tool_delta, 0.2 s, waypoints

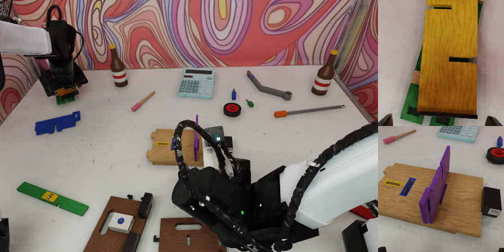R 30 419 329, -16 38 91, 98 -1 17, 87. L -411 445 673, -38 81 45, 78 2 63, 76. Camera 495, -2 68 74, 100 3 0

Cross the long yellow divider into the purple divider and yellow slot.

R500500500500500500501 L502506512496500500501
